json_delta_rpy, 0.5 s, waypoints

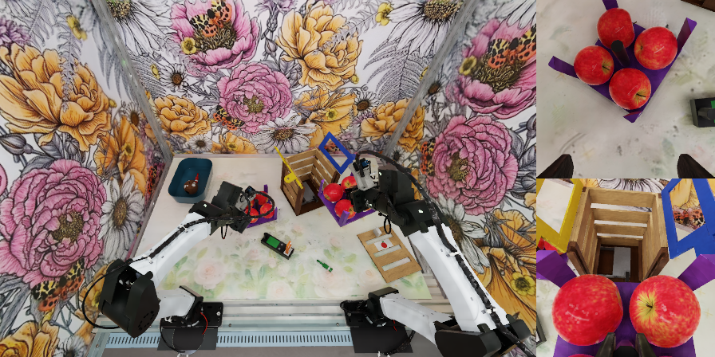R 300 -210 296, 73 28 -62, 40 -92 6, 16. L 299 158 149, 51 -22 -83, -61 -78 -17, 77. Camera -138 63 879, 64 -1 -77, 0 -100 1

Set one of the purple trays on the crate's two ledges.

{"right": {"position": {"x": 78.2, "y": 39.4, "z": 22.1}, "rotation": {"roll": 1.8, "pitch": 0.0, "yaw": -1.4}, "grip": 0.10}, "left": {"position": {"x": -17.4, "y": 6.0, "z": 44.6}, "rotation": {"roll": 0.3, "pitch": -17.7, "yaw": -9.8}, "grip": 0.83}}
